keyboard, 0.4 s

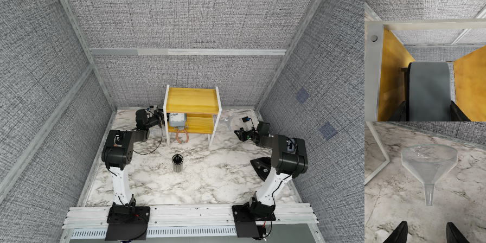R 383 802 605, -38 55 75, 89 1 45, 45. L -66 676 634, 84 1 54, 2 -100 0, 46. Camera 882, 1 76 65, 100 -1 0

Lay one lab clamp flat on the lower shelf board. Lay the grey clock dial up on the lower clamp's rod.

L> z14
